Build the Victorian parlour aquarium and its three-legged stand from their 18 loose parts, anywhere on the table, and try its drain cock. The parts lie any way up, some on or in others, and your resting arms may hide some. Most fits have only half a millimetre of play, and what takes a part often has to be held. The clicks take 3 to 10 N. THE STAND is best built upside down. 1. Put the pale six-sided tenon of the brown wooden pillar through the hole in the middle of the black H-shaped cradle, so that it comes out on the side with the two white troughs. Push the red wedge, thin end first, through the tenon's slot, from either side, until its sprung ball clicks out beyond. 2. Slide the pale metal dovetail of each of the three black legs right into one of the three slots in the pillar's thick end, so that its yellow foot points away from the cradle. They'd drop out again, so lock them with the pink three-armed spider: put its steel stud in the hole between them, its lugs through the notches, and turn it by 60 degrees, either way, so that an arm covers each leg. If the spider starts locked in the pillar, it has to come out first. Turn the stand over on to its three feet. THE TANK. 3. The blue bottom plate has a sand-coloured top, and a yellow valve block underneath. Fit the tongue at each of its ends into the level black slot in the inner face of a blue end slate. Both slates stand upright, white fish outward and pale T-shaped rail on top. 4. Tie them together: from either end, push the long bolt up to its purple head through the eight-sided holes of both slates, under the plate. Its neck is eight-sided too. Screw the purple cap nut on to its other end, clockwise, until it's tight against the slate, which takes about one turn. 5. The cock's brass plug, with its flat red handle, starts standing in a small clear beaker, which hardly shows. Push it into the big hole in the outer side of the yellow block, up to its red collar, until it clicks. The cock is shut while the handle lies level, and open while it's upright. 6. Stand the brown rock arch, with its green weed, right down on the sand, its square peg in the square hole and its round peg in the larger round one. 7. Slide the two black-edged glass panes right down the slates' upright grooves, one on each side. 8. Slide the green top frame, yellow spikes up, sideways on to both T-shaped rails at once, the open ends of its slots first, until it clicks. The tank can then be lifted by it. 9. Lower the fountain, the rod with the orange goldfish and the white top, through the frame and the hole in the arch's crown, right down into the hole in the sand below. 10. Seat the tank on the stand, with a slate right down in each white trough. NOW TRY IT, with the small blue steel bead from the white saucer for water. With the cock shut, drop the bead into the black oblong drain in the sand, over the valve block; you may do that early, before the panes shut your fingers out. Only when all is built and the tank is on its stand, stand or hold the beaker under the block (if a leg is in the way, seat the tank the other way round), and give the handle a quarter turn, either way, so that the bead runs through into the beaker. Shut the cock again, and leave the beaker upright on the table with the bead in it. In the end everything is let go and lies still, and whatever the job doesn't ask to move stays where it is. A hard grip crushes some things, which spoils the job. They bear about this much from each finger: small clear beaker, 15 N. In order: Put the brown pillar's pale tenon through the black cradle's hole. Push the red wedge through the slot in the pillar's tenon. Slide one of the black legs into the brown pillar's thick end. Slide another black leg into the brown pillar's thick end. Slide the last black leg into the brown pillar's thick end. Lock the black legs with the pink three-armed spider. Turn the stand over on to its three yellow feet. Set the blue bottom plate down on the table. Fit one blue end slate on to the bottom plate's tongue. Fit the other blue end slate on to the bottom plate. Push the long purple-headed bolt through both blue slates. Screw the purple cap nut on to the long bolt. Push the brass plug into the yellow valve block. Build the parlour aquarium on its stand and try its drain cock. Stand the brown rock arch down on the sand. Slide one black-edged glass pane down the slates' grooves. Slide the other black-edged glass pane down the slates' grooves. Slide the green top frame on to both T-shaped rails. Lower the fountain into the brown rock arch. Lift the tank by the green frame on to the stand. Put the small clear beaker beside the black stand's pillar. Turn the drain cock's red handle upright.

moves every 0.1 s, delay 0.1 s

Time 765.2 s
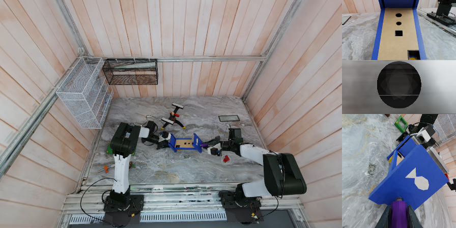C551 R549695351412540524488431572024 L504713361593532481480500402020

R501501502510501494490
R501501502510501494490
R501501503510502494490
R501501503510502494490
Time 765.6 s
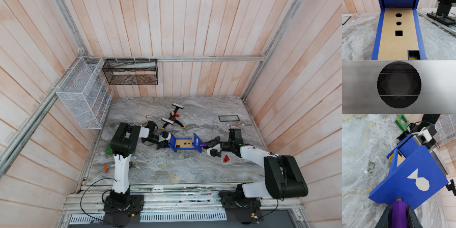C551 R549695351413541527487428568024 L504713361593532481480500402020

R501501503510502494490
R501501503510502494490
R501501503510502494490
R501501503511502494490
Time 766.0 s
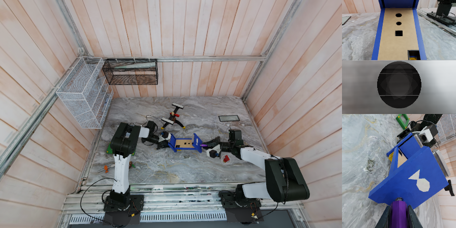C551 R549695351414542530485425564024 L504713361593532481480500402020

R501501503510502494490
R502501503510502494490
R502501503510502494490
R502501503510502494490
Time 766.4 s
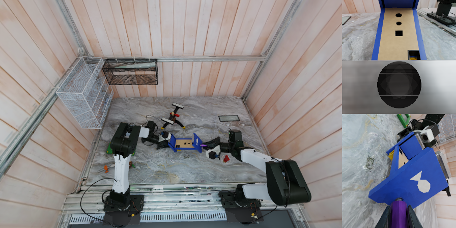C551 R549695351416543532483422560023 L504713361593532481480500402020

R501501503511502494490
R501501503510502494490
R502501503510502494490
R502500503508502495490
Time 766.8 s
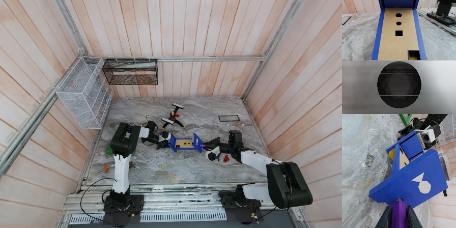C551 R548695351417543535481419556023 L504713361593532481480500402020

R502500503507502496490
R502501503506502496490
R502501503506502496490
R502501503505502496490
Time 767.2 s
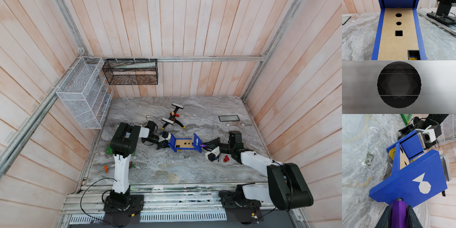C551 R549695351417543536481418554023 L504713361593532481480500402020

R502501503505502497490
R502501503505502497490
R502500503505502497490
R502500503505502497490
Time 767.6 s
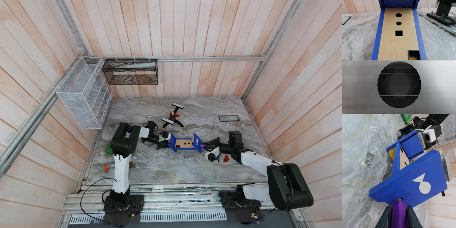C551 R548695351417543536481418554023 L504713361593532481480500402020

R502500503505502497490
R502501503505502497490
R502500503504502497490
R502500503504502497490
R502500503504502497490
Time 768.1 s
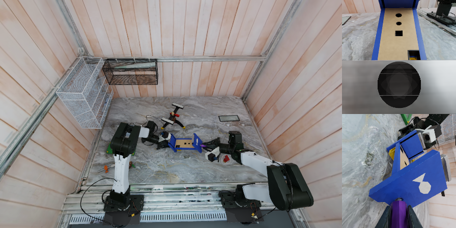C551 R548695351417543536481418554023 L504713361593532481480500402020

R502500503504502497490
R502500503504502497490
R502500503504502497490
R502500503504502497490
R501500503504502497490
R501500502503501498490
R501500502503501498490
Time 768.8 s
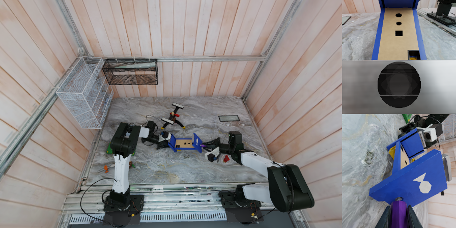C551 R549695351419544538480417552023 L504713361593532481480500402020

R501500502
hold
hold
hold
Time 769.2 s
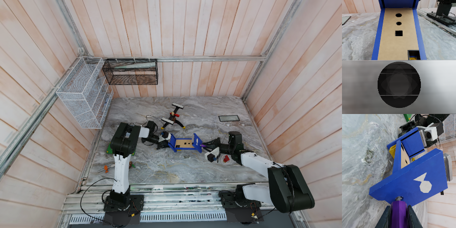C551 R549695351419544539479417552023 L504713361593532481480500402020

hold
hold
R499499501
R497500500501501499490
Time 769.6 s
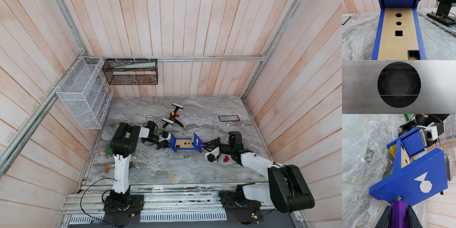C551 R549696351419544539479417551023 L504713361593532481480500402020

R496500500
R496500500
R497501502
R496501501
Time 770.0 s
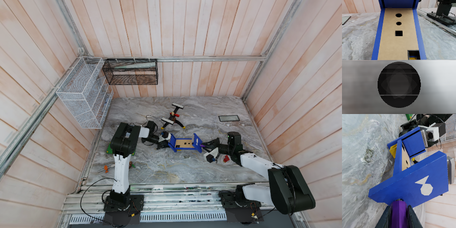C551 R548696351421545540477416549023 L504713361593532481480500402020

R495501501
R494501501
R495501501
R496501501
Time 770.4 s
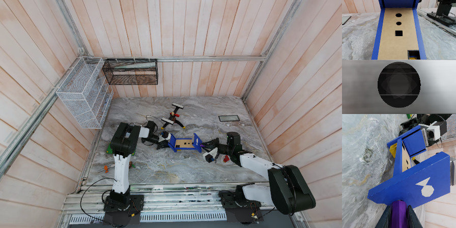C551 R547696352421546542477416549023 L504713361593532481481500402020

R496501500498499502490
R496501499498499502490
R497501499498499502490
R497501499498499502490
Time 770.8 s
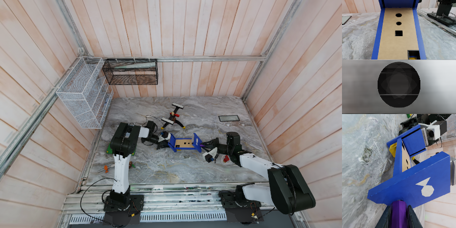C551 R547696352421545542478416549023 L504713361593532482481500402020

R497501499498499502490
R497501499498499502490
R497501499498499502490
R497501499497499502490
R497501499497499502490
R497500499498499502490
R497500499
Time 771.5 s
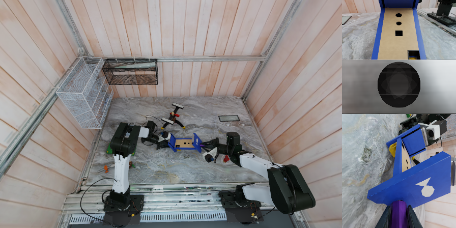C551 R547696352421545542478416549023 L504713361593532482481500402020

R497500499
R497500499
R497500499
R497500499
R497500498
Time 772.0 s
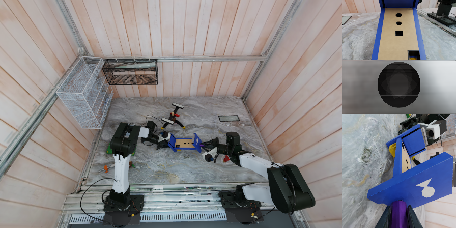C551 R547696352421545542479416550023 L504713361593532482481500402020

R498500498
R498500498
R498500498494500501490
R498500498490502502490
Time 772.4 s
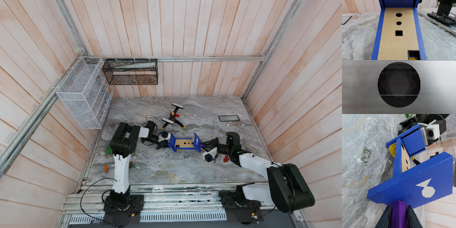C551 R547696352421545542479416550023 L503713361593532482481500402020

R498499499486503503490
R498499499483504504490
R498500499482505504490
R498499499481505504490
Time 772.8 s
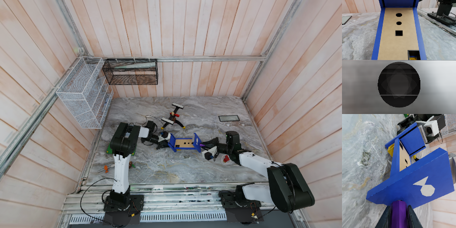C551 R547696352421547540484422561023 L503713361593532482481500402020

R498499498481505504490
R498499498481505503490
R498500498481506503490
R498500498481506503490
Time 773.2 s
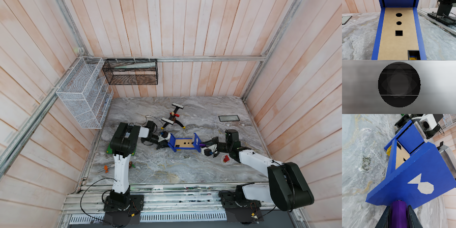C551 R547696352422550537490431572023 L503713361593532482481500402020

R498500498481506503490
R498500498481505504490
R498500498481505504490
R498500498481505504490
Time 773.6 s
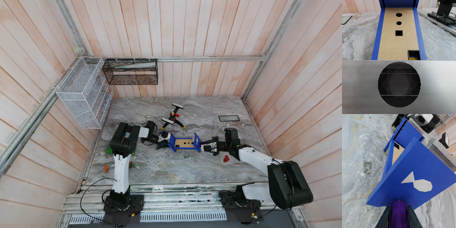C551 R546696353423554534498445583023 L503713361593532482481500402020

R498499497480505504490
R498499497480505504490
R499499497480505504490
R499499497481505505490
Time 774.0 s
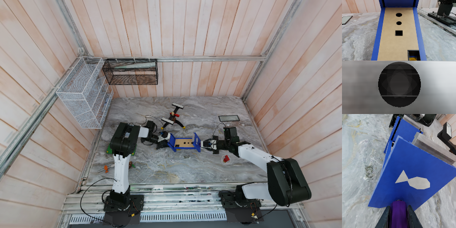C551 R546696353423557530504459591023 L503713361593532482481500402020

R499499497481505505490
R499499497480505505490
R499499497480505505490
R498499497480505505490
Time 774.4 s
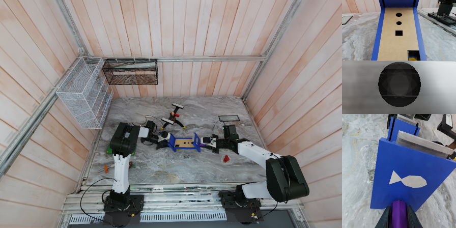C551 R546696353423559525511474596023 L503713361593532482481500402020

R499499497481506505490
R499499497481506505490
R499499497481505505490
R499499497480505505490
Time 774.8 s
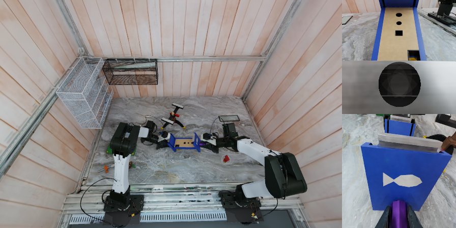C551 R546696353422559521518489598023 L503713361593532482481500402020

R499499497480505505490
R499499497480506505490
R499499497481506505490
R499499497481505505490
